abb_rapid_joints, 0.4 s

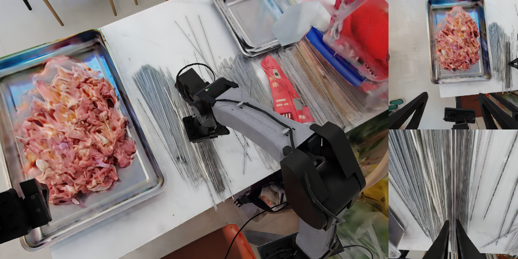R joints 20 116 85 -54 -5 20, 365 -81 36, 3 11 -99, -1 -99 -11, 13. L joints 13 77 98 -84 6 10, 276 278 306, 46 1 -89, 2 -100 0, 92. Camera 154 12 751, 31 -11 -94, -32 -95 1
T_ROB_R: MoveAbsJ [19.5,116.2,85.0,-54.3,-4.5,20.0], vmax, fine, tool0;
T_ROB_R: g_MoveTo 13.2;
T_ROB_L: MoveAbsJ [12.8,76.9,98.1,-83.8,5.8,10.3], vmax, fine, tool0;
T_ROB_L: g_MoveTo 92.0;

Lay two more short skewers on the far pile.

T_ROB_R: MoveAbsJ [19.6,119.4,85.3,-54.5,-4.5,20.1], vmax, fine, tool0;
T_ROB_R: g_MoveTo 12.2;
